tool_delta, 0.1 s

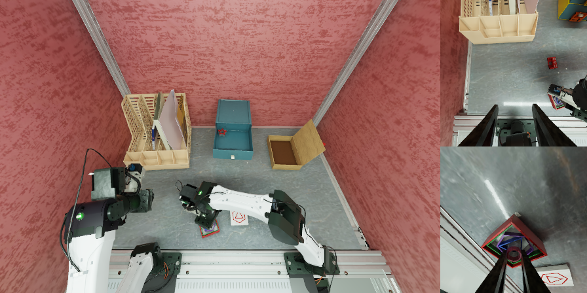R -44 757 189, -2 99 -13, 42 13 90, 21. L -262 565 224, 0 86 51, 100 -1 1, 56. Camera 799, 1 78 63, 100 -1 0

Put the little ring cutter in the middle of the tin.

R504502501501499500479 L500500500500500500501
